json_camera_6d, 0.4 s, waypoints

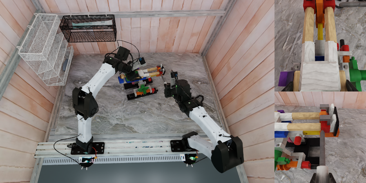R 181 -41 907, -31 -46 83, 95 -20 25, 16. L 6 -112 942, 64 18 75, 29 84 -45, 66. Camera 966, -1 -49 -87
{"right": {"position": [0.181, -0.041, 0.907], "rotation": [-0.048, -0.867, -0.496, 0.948, -0.196, 0.250], "gripper": 0.016}, "left": {"position": [0.006, -0.112, 0.942], "rotation": [0.710, -0.506, -0.489, 0.290, 0.844, -0.452], "gripper": 0.066}}

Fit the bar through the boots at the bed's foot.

{"right": {"position": [0.183, -0.048, 0.906], "rotation": [-0.066, -0.861, -0.504, 0.950, -0.209, 0.233], "gripper": 0.000}, "left": {"position": [0.005, -0.112, 0.945], "rotation": [0.711, -0.513, -0.481, 0.298, 0.839, -0.454], "gripper": 0.031}}
